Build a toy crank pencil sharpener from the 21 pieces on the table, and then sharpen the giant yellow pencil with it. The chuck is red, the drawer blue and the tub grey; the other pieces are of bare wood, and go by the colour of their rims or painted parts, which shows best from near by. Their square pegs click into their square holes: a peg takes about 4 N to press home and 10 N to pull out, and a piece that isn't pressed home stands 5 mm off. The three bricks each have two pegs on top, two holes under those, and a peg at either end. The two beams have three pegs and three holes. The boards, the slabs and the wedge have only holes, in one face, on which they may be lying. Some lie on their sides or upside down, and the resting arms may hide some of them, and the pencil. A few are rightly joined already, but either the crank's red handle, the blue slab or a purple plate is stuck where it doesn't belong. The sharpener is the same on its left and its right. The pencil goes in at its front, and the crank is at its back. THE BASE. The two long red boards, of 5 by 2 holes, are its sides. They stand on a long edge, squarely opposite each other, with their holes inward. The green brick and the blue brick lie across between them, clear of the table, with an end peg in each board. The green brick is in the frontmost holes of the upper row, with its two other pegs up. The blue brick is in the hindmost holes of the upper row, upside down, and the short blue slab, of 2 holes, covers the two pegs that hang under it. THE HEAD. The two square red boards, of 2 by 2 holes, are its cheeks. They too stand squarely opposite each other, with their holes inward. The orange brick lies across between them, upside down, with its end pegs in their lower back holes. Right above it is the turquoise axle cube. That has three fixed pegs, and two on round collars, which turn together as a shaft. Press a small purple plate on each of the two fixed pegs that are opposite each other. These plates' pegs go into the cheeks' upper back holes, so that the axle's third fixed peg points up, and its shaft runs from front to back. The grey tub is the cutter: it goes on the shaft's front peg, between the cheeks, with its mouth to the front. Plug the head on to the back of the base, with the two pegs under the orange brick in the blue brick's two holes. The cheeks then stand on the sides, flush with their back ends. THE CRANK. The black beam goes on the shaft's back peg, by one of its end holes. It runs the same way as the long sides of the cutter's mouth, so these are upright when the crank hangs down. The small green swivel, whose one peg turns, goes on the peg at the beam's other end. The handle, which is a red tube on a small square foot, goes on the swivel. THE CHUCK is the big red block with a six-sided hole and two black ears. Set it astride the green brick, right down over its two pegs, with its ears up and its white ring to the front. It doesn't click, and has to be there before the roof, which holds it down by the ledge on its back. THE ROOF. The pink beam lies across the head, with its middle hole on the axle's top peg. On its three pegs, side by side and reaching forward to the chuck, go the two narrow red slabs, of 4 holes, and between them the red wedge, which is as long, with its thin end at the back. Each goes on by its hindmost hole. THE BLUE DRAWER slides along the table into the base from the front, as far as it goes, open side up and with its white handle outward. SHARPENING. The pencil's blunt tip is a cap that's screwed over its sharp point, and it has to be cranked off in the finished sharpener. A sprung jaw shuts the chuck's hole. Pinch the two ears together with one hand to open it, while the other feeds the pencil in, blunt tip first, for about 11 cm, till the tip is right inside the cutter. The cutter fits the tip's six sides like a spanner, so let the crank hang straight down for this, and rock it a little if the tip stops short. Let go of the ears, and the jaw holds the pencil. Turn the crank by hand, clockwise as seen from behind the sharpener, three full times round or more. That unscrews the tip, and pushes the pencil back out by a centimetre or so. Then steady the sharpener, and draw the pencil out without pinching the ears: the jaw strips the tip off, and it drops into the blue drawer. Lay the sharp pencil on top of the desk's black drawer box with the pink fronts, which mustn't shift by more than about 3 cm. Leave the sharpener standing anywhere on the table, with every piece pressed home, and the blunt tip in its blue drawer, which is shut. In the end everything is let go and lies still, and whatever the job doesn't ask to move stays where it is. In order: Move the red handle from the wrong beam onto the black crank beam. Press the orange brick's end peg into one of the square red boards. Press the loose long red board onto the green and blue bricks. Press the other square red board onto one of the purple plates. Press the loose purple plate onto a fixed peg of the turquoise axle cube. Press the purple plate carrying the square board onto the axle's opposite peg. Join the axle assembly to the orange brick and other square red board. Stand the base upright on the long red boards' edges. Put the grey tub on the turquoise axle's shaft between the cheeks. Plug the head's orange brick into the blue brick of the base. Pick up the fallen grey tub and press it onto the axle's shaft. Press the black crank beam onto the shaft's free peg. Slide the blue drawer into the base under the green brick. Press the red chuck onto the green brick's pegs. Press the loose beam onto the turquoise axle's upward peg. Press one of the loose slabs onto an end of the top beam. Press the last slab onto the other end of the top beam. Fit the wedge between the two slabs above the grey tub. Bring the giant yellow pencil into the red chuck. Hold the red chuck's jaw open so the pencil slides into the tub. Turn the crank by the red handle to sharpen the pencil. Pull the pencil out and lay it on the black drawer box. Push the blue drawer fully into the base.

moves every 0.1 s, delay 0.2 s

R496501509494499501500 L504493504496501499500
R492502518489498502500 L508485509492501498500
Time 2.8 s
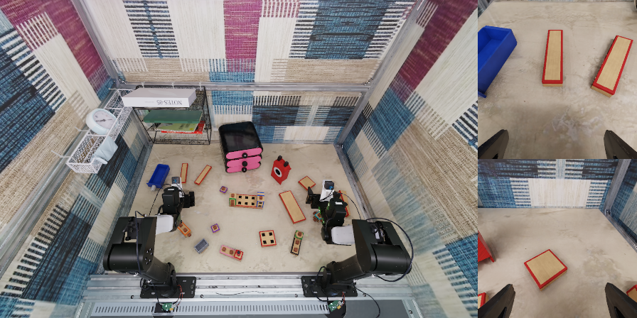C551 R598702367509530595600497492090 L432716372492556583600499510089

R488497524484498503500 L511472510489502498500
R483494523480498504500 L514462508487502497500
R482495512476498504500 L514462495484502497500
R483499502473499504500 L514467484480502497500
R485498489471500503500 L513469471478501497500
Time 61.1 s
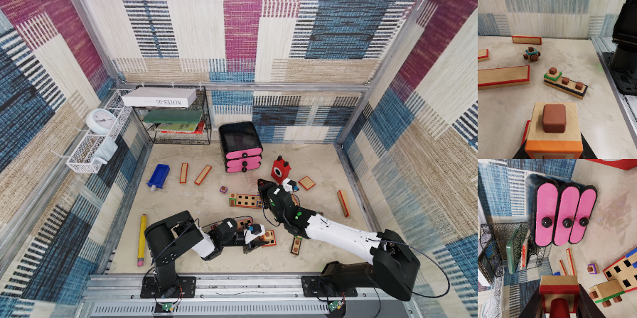C551 R527678358466537587522593469031 L533709316596526510511496401031

hold
L500496500502500497490
L499496499
L499496499
L499496499
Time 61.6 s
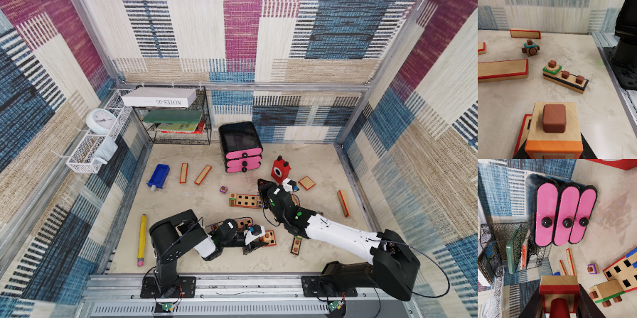C551 R527678358466537587522593469031 L533712316596527509511495401031

L499497499
L499497499
L499497499
L499498499
L499498499
L499498499
L499497499
L499497499
L499498499
L498498499
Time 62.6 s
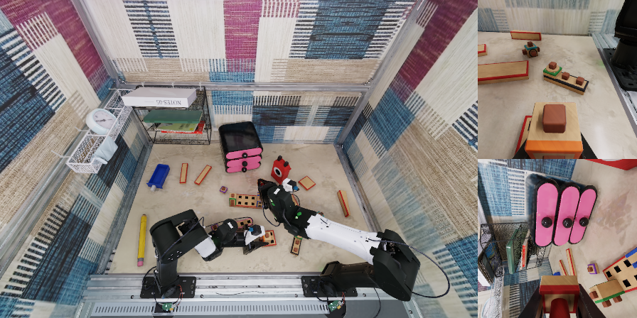C551 R527678358466537587522593469031 L533712316596526510511495401031

L498500498
L498501498
L498503498
L499504499
L499505499
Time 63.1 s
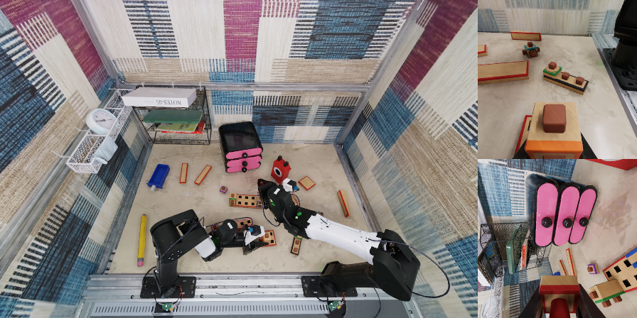C551 R527678358466537587522593469031 L533712316596526510511495401031

L499505499
L499500499
L499498499
L498499498
L498499499
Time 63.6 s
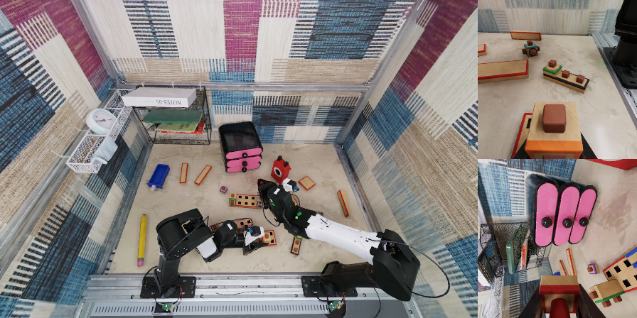C551 R527678358466537587522593469031 L533714316596525510511496401031

L498499498
L498499498
L498499498
L498499499
L498499498
L498499499
L498499499
L498499498
L498499498
L498499499
L498499499
L495508497498500504490
L491517495496499506490
L488526493494499509490
L485535492492498512490
L483543491490498515490
L480552490488498518490
L480551490488498518490
L480549490488498517490
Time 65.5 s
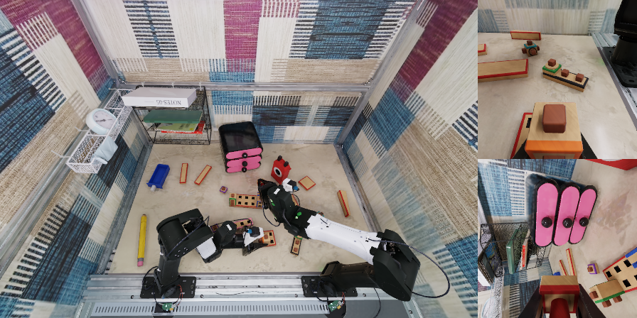C551 R527678358466537587522593469031 L532714315596525510511496401031

L481545490488498516490
L481546490488498517490
L487533493491498513490
L492520496494499508490
L497508499497499504490
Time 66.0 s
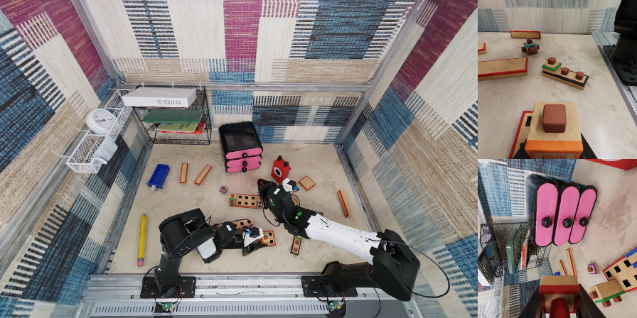C551 R527678358466537587522593469031 L532715315596525510511496401031

L502497501499500501490
L502497501
L502497501
L501497501
L501497501
L501497501
L501497501
L501497501
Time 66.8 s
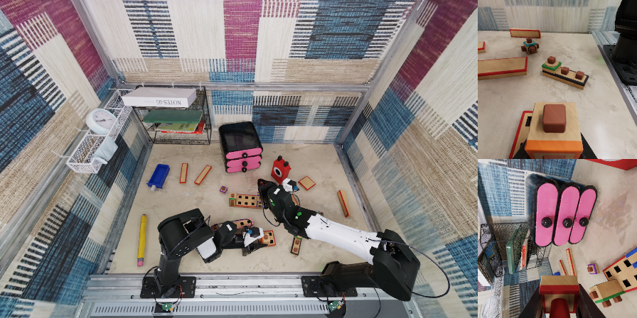C551 R527678358466537587522593469031 L532715315596526510511496401031

L501497501
L501497501
L501498501
L501498501
L501498501
L501498501
